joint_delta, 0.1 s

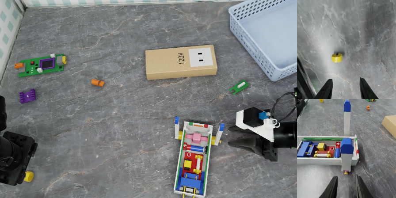R joints 8 89 29 -4 -57 -61, 242 -129 64, 12 86 -49, 99 -13 2, 30. L joints 15 60 37 -60 -6 -62, 155 364 83, 9 13 -99, 98 -18 7, 44. Camera -1 5 713, 47 11 -88, 6 -99 -9

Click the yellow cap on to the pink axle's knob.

R500500500500500500501 L511497483484469479501
